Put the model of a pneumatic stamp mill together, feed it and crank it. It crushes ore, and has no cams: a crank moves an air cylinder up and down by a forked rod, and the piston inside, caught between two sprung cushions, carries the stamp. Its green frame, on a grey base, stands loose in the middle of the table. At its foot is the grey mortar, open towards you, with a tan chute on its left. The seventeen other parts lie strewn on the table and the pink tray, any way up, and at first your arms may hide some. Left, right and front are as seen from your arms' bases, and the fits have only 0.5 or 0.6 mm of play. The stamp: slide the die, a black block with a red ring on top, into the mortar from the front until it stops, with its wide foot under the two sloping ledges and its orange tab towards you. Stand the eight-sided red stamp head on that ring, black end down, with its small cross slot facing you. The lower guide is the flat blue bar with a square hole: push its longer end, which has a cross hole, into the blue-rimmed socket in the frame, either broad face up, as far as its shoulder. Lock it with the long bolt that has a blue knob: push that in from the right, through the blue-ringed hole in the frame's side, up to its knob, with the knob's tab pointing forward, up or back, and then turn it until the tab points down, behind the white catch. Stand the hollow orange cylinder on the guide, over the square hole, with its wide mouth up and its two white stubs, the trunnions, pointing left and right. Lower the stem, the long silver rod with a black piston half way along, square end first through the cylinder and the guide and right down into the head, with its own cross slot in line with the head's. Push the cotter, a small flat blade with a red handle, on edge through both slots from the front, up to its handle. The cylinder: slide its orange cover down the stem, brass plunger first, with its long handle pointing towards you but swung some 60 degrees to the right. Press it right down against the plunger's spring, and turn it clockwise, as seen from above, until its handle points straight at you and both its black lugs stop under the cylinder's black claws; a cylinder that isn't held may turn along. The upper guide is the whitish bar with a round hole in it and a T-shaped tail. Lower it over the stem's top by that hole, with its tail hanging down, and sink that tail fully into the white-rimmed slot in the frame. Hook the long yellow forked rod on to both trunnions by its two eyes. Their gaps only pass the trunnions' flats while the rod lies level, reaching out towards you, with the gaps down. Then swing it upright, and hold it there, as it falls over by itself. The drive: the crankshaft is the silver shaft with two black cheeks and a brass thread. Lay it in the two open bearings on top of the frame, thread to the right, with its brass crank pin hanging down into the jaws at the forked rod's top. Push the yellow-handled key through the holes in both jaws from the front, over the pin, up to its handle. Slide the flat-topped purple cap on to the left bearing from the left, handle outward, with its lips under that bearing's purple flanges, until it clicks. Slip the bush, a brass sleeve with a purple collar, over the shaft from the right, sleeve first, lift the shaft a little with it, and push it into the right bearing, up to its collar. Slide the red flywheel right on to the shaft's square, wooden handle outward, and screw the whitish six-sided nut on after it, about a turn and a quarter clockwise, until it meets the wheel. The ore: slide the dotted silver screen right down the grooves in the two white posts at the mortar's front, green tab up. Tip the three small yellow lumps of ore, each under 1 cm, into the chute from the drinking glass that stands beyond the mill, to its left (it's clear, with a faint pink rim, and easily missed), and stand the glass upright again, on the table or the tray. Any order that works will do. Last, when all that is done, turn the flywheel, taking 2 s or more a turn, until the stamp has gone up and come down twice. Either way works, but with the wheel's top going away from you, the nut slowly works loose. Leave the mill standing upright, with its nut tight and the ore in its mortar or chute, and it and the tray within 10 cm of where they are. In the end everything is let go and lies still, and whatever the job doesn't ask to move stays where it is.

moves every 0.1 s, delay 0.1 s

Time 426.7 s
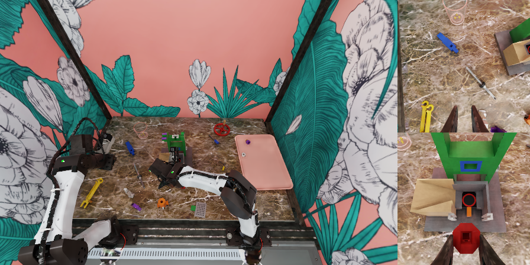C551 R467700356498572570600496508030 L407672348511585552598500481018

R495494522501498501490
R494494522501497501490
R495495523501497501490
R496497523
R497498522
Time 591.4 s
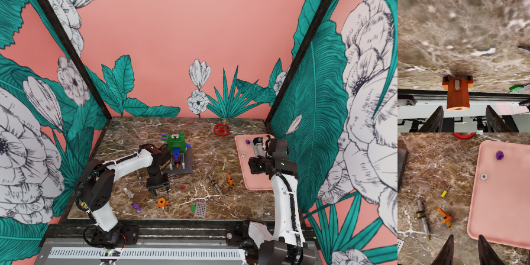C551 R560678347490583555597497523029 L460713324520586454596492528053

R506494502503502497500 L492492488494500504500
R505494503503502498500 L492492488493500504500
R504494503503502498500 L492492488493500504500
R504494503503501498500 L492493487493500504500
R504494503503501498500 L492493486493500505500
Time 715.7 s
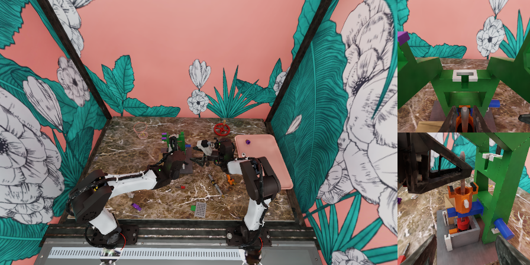C551 R491695365404517523522495597069 L474680372495530595600500505022

hold
L500500495
L500499491
L500497485
L500493482
L500489480
L497487484
L495488487
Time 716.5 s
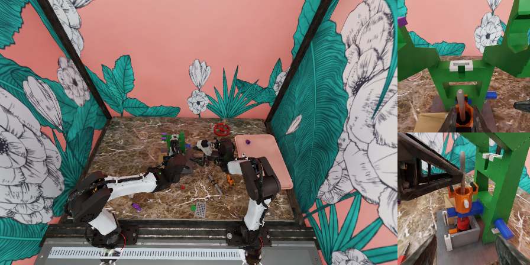C551 R491695365404517523522495597069 L476681368497531595600501503022

L494491488
L495491487
L495491486
L495490487
L495491488
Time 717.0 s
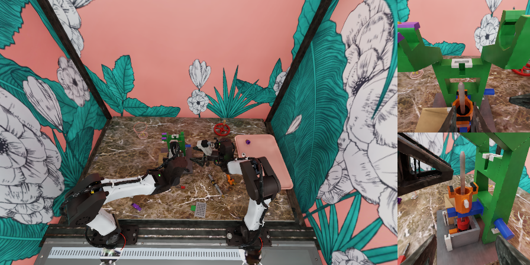C551 R491695365404517523522495597069 L476680365496530595600501504022

L495492491
L494493493
L494493495
L495492495
L495492495
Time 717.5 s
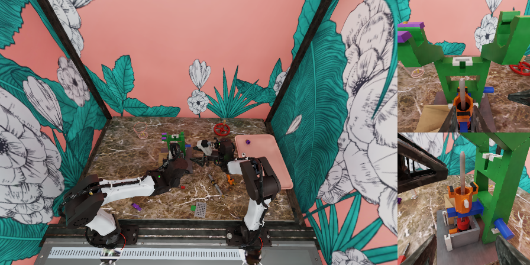C551 R491695365404517523522495597069 L476679363496531595600501504022

L495492495
L495492495
L495492495
L495492496
L496491496
L496491496
L496491496
L496491496
L496491496
L496492496
L498495497
L499498499
hold
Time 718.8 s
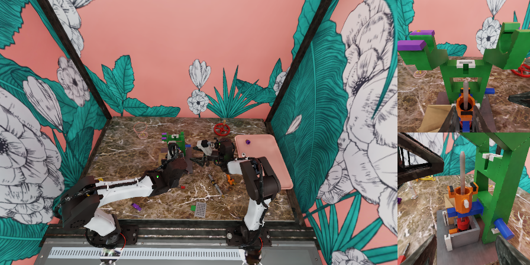C551 R491695365404517523522495597069 L474677362495530595600500505022

hold
R499500498499500497460 L494501499497501501500
R499500496499501494460 L487502498494503501500
R497501493498501490473 L474502494490504501500
R494500490499500487494 L465505491487506501500
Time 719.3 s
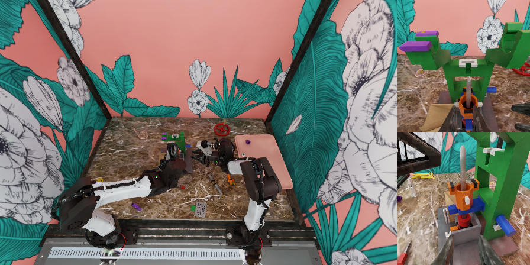C551 R491696365405520523522496597028 L472676361495532595600501505022

R492502489499499486500 L462510489485506503500
R492507487498499484500 L463515487483508504500
R493511485497499482500 L465518485481510505500
R494512484497500480500 L463519484480510505500
R496508487498500485500 L477517487483509505500
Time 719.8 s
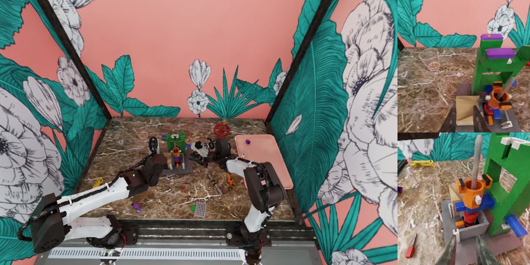C551 R488696361409536521520494598024 L454674358497544590600501503022

R497507488498500485500 L480510489485510504500
R498508488497500484500 L479503490485511502500
R495507486497499483500 L473491491486511500500
R496503488499499486500 L481486493491510498500
R497503487499499486500 L484489492490511499500
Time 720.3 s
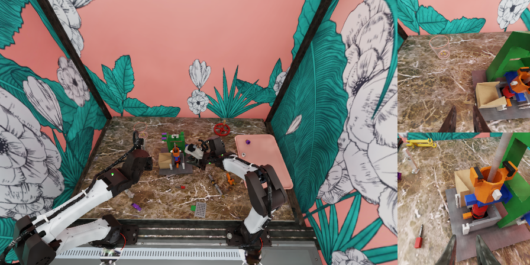C551 R485700356417552519518493598024 L439673356499557582600502499022

R498504487498500484500 L480498489487512500500
R496504485498499483500 L472500488485512501500
R497502488499499487500 L482498490489511500500
R499508487497499485500 L485498490488513499500
R500514487496500482500 L483500490486515499500
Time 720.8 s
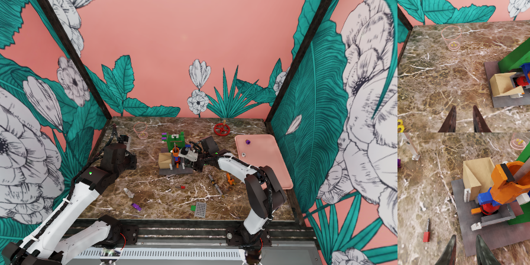C551 R483702352426566516515493599024 L426671353502567574600502495022

R497516486496499482500 L477499491486513499500
R495519482494499478500 L477499491486514499500
R495523478492500473500 L479501490485516499500
R495522477492500470500 L482501491486516498500
R496519475493501469500 L485499493489514498500
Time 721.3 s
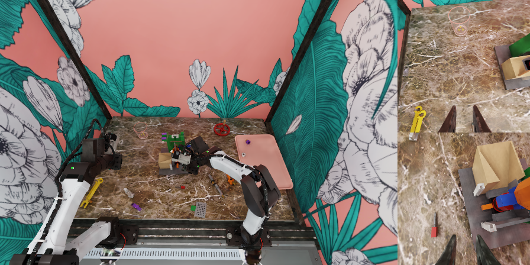C551 R478705347442580512511492599024 L411671350504579561600502491022

R501518475494501469500 L496498495493514497500
R504518475494502469500 L501498497495512497500
R505516475494501469500 L505498499497510497500
R505515475494501469500 L506498502499507497500
R506514476495501471500 L507498503500506496500
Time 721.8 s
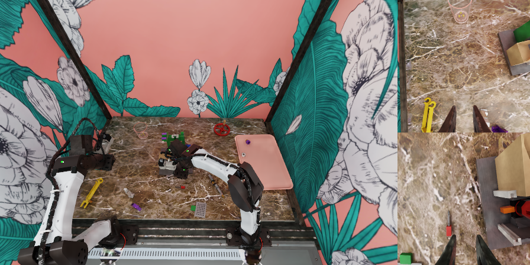C551 R472708340469595508505493600024 L406672347508585552599501483022

R508513477495501472500 L506498504500504496500
R511516479495502475500 L505498506501503497500
R512518482495502478500 L504497508502503498500
R515520486496502483500 L504497508502503498500
R515519490497501487500 L503497508502503498500
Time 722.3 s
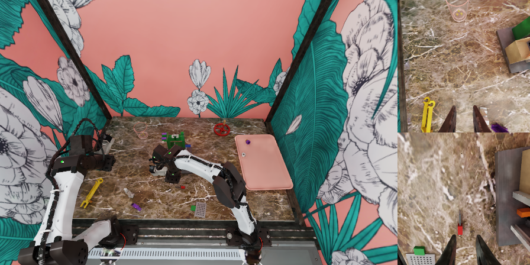C551 R469711334489599506504494600024 L406672346508586551598501482022

R513517493498501491500 L503497508502502498500
R511517493498500493500 L503497509503502498500
R510520493497500493500 L503497509503502498500
R510521493497500493500 L503498507503502498500
R509520493497500494500 L503499506503502498500
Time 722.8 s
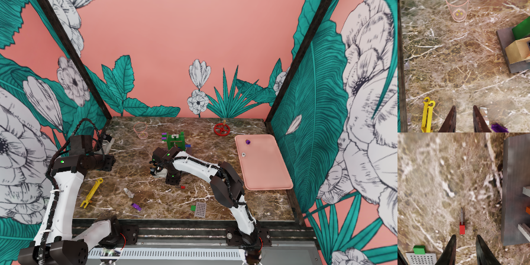C551 R470714333495600506504495600024 L406672346508586551598501482022

R509519493497500494500 L503499506503502498500
R509517493497500494500 L503499506502502498500
R509514493497500494500 L503499507502502498500
R509514493497500494500 L503499507502502498500
R510514493497500493500 L503499507502502498500
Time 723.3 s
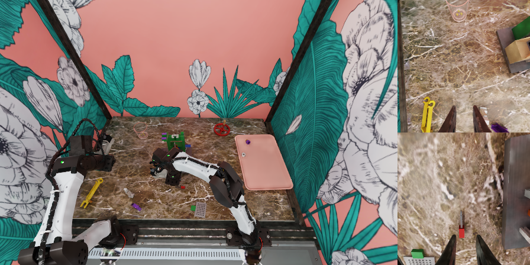C551 R470716334495600506504494600024 L406672346508586551598501482022

R510514492497500493500 L503499507502502498500
R510514492497500493500 L503499507502502498500
R510514492497500493500 L503499507502502498500
R510514492497500493500 L503499506502502498500
R510514492497500493500 L502500504
R509512493497500494500 L502500503
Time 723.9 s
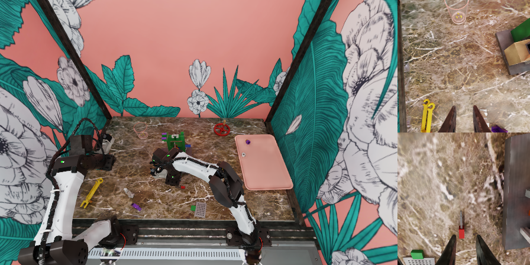C551 R470717333496600506505495600024 L406672347509585552598501481022

R507507494498499496500 L502501502
R505502496 L502501501
R504499498 L502501501
R503498498 L502501501
R502498498 L502501501
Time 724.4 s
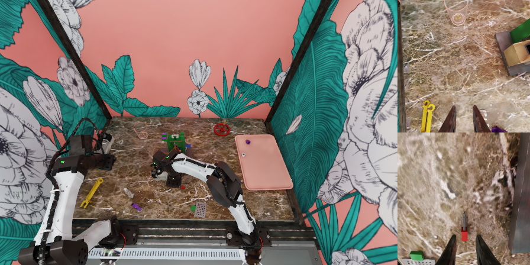C551 R472720332499600504505496600024 L406672348510584553598500481022

R503498498 L502501501
R503498498 L502501501
R503498498 L502501501
R502498498 L501501501
R502498498
R502498498
R502498498
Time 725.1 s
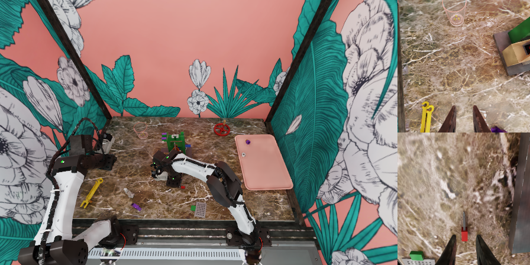C551 R472720332500600504505496600024 L407672348511584553598500480022

R502498498
R502498498
R502498498
R502498498
R502498499
R501498500
R501498500
R501498500
R500503500500499499500
R500508500
R500514500500497498500
R500519500500497498500
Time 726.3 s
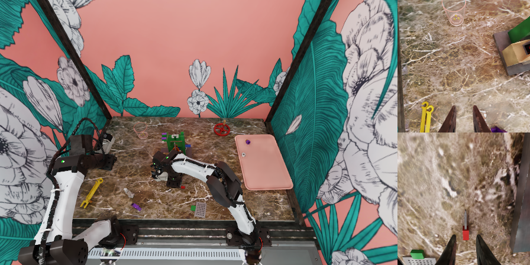C551 R472720332501600503504497600024 L407672348511584553598500480022

R498517501500497499500
R497515502
R496512503
R496512503
R497513503
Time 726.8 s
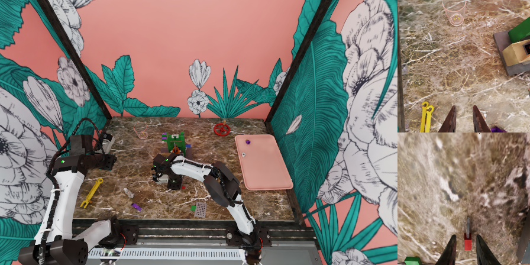C551 R473725331503600503502497600024 L407672348511584553598500480022

R497511503
R497511503
R496511503
R497509503
R497507503
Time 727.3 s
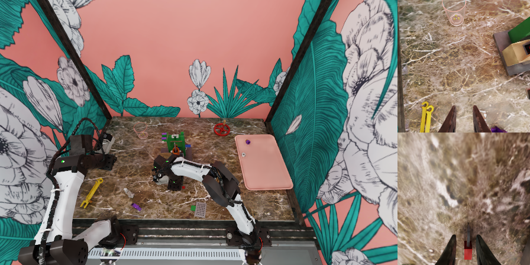C551 R473728331503600503502497600024 L407672348511584553598500480022

R497505503
R497504503
R498504502
R498504502
R498504502
R498504502
R498504502
R498504502
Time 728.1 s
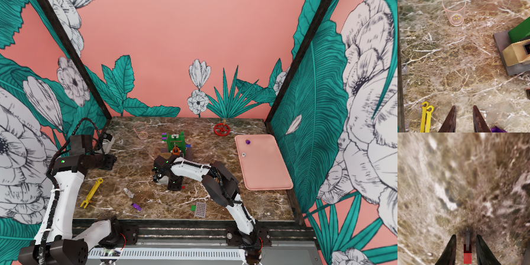C551 R473729331502600503502497600024 L407672348511584553598500480022

R499503502
hold
hold
hold
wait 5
R500499501500500500476
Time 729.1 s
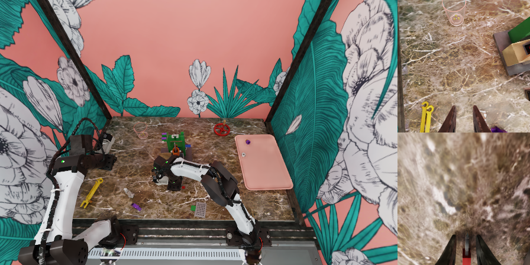C551 R472730331502600503501497600024 L407672348511584553598500480022

R500499501500500500476
R500499500500500500492
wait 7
R500493500
R500487500
R500479500
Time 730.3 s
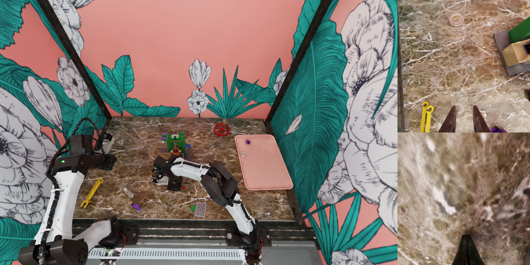C551 R473730331503600503501497600002 L407672348511584553598500480022

R499471501
R499471501
R500474500
R501480500
R500482500
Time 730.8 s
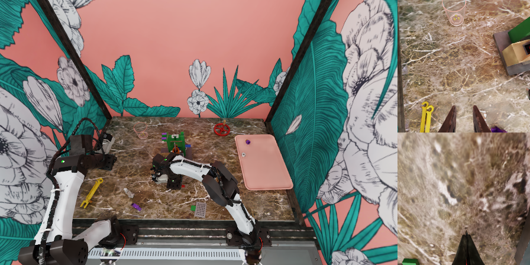C551 R473725331504600502501498600002 L407672348511584553598500480022

R499484501
R498484501502500503498
R498485502502501503498
R498485502502501503498
R498485502502500503498
R498485501502500503498
R498485501502500503498
R498485502502500503498
R498485502502501503498
R498485502502501503498
R498485501502500503498
R500485501501503503498 L500500500500500500506
R503486500501507503498 L500500500500500500506
R504481500501513504498
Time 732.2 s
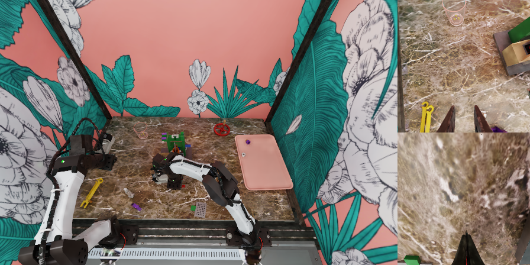C551 R473725331505600502501498600003 L407672348511584553598500480026

R504476499501518506498
R504471499502523508498 L506502499503500501500
R505469499502527509498 L511504498506500502500
R505470499502527509498 L523504492509501503500
R504473500502526508498 L531498489513501504500
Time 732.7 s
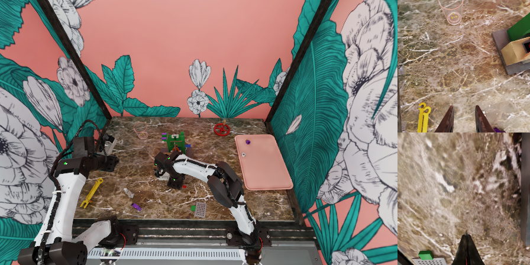C551 R474720331502600503522497598003 L410675347512584553597500478027

R503477500501522508498 L529494490514500504500
R502480500501521507498 L527494491514498503500
R502480500501520507498 L526495492514496503500
R502478500501520508498 L530497491515496503500
R501480500501516507498 L517495496512494502500
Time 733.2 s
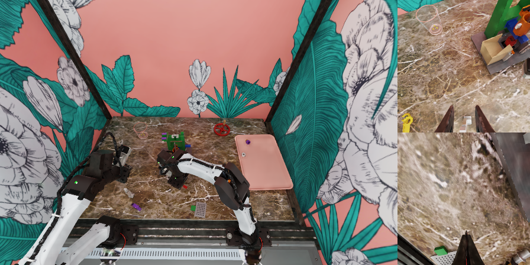C551 R476715331499600504545497589003 L427677339516576562594507466027

R502480500501516508498 L514493497513492502500
R502480500501517508498 L515492497514491502500
R503480499501518508498 L527495490515495502500
R501481500501515507498 L515494495513493501500
R501481500501515507498 L512493498514490501500
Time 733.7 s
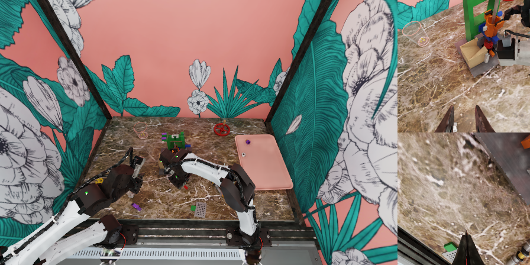C551 R477712331497600504559499581003 L440678332520570569591514460027

R502481500501516507498 L514494498515490502500
R504480500501518508498 L526499492515494503500
R502481500501515507498 L516499496513493502500
R501480501501515508498 L515490498514492499500
R501481501501515508498 L519482497516493497500
